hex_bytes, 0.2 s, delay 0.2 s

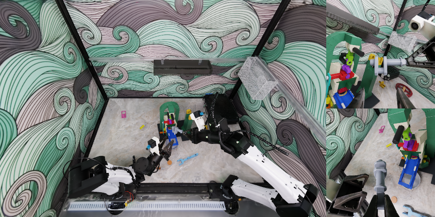R 116 605 347, -73 53 43, 68 52 51, 10. L 29 652 328, 58 -20 79, 72 -31 -62, 45. Camera 887, 0 76 64, 100 0 0

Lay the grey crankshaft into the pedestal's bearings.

8568687A568190E79BFFF83672782F8BA74386D819
